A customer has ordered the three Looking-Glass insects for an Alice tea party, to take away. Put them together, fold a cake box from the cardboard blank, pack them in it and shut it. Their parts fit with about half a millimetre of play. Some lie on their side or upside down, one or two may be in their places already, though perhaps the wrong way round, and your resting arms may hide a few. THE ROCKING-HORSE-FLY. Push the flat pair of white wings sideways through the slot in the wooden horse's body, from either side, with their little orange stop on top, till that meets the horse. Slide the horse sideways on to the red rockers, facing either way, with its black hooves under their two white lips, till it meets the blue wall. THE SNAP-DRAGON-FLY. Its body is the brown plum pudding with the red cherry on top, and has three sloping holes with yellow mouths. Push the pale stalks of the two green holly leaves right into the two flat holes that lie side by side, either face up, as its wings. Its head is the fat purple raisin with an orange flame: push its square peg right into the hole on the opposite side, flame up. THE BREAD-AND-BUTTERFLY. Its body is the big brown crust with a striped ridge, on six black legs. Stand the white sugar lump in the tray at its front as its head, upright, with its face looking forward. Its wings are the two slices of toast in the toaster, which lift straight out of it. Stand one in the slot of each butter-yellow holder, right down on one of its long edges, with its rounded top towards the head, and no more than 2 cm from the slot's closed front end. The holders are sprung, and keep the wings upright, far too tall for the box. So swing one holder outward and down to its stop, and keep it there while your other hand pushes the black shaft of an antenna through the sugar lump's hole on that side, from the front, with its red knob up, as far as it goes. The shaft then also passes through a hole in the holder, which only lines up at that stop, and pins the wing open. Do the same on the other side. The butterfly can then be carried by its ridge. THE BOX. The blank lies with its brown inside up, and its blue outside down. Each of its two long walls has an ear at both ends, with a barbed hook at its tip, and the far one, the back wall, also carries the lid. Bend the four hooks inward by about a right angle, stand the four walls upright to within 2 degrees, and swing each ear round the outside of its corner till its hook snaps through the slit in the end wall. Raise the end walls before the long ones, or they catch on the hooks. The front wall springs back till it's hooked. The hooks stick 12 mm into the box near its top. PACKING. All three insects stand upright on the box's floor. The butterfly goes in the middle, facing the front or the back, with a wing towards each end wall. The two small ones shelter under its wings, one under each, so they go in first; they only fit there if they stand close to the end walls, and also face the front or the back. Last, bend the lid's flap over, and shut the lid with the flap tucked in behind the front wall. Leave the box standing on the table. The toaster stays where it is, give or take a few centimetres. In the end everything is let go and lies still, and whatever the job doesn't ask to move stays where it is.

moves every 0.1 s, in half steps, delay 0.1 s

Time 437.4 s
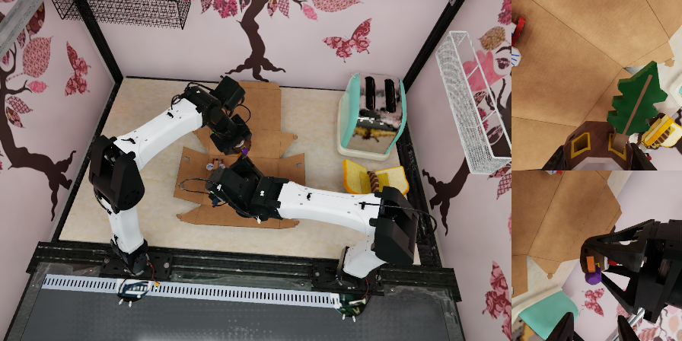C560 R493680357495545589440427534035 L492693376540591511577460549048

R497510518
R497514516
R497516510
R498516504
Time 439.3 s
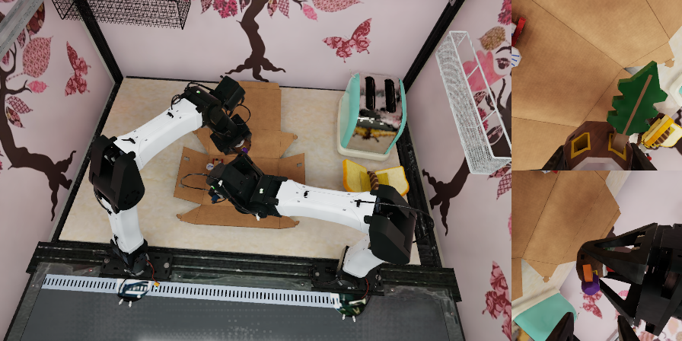C560 R493682360495545589440427533035 L492693377540591511577460550048

R499506516504506496500
R501496516506506498500
R501492516508508499500
R499492518510508497500
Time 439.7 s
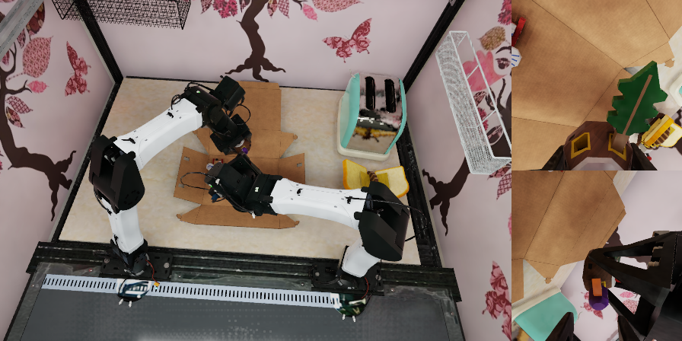C560 R493685362498545589438429534035 L492693377540591511577460550048

R500494520510510497500
R499490518508508497500
R501484514508506499500
R499478510506504504500
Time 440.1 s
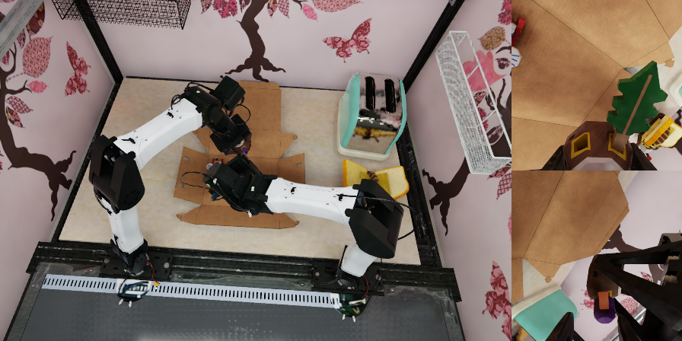C560 R493687364502544590437431535035 L492693377540591511577460550048

R498474506506504504500
R498476506506504504500
R498476506506504504500
R498476504506504504500
R498476504506504504500
R498478504506504504500
R498478504506504504500
R498478504506504504500
R498478504504504504500
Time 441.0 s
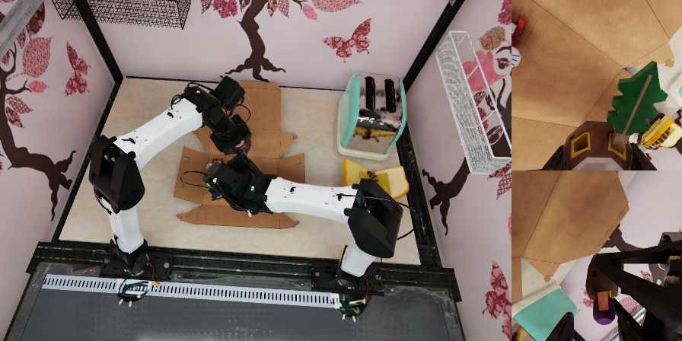C560 R493687364502543590437430535035 L492693377540591511577460550048

R498478504504502504500
R498482504
R500486502
R500486502
